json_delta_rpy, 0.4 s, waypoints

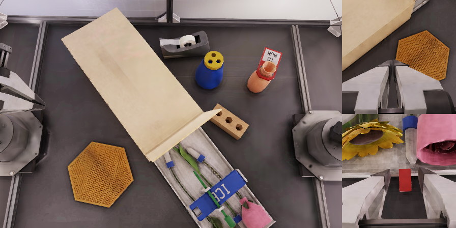R -273 -230 44, 55 41 -73, 59 -81 -1, 31. L 1 225 342, 0 -57 -82, -100 0 0, 0. Camera -148 -5 773, 30 0 -95, 1 -100 1

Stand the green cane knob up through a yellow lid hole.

{"right": {"position": {"x": -31.4, "y": -24.3, "z": 61.4}, "rotation": {"roll": -7.9, "pitch": -5.0, "yaw": 11.0}, "grip": 0.57}, "left": {"position": {"x": -0.1, "y": 0.1, "z": -0.1}}}
